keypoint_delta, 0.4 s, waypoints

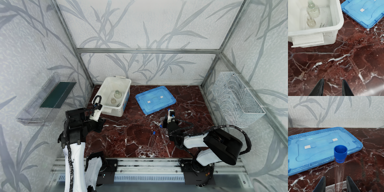R 181 764 450, -2 22 97, 100 1 2, 29. L -249 632 341, 24 70 67, 94 1 -35, 26. Camera 884, 0 77 64, 100 0 0

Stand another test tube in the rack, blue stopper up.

R502471475498551483507546484 L501501499504500498495500502
